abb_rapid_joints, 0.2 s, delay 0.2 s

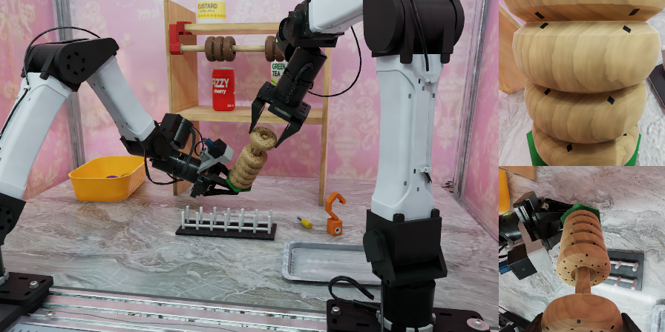R joints 27 93 85 -54 -18 34, 328 -85 205, 24 47 -85, 1 -88 -48, 55. L joints -22 124 69 18 50 65, 413 -3 65, 18 -90 -40, -86 6 -51, 20. Camera -508 -185 358, 96 15 -25, 16 -99 0
T_ROB_R: MoveAbsJ [26.7,93.3,84.7,-54.4,-18.1,33.7], vmax, fine, tool0;
T_ROB_R: g_MoveTo 55.3;
T_ROB_L: MoveAbsJ [-22.1,124.0,68.5,17.9,49.5,64.6], vmax, fine, tool0;
T_ROB_L: g_MoveTo 19.7;

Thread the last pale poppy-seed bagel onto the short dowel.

T_ROB_R: MoveAbsJ [27.6,95.9,82.8,-49.9,-17.7,34.2], vmax, fine, tool0;
T_ROB_R: g_MoveTo 43.2;
T_ROB_L: MoveAbsJ [-22.1,124.0,68.5,17.9,49.6,64.7], vmax, fine, tool0;
T_ROB_L: g_MoveTo 7.7;
